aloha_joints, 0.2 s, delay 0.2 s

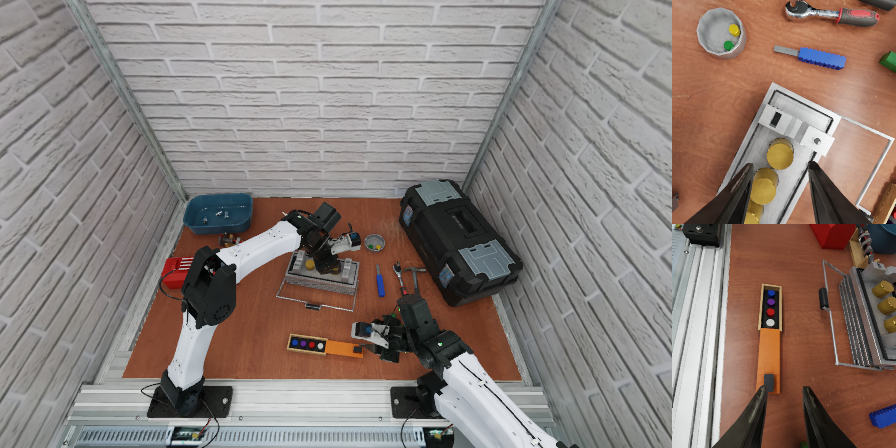R joints 26 36 18 -33 -32 -49, 135 -138 98, 24 71 -66, 97 -15 19, 34. L joints -42 126 109 -53 11 31, 360 -57 104, 12 -37 -92, -97 -25 -3, 45. Camera -123 -59 886, 64 0 -77, 0 -100 1
[-0.728, 2.194, 1.894, -0.922, 0.196, 0.543, 0.52, 0.451, 0.634, 0.319, -0.582, -0.563, -0.862, 0.39]

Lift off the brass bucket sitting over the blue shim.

[-0.731, 2.214, 1.910, -0.923, 0.186, 0.536, 0.51, 0.451, 0.634, 0.320, -0.578, -0.563, -0.862, 0.39]
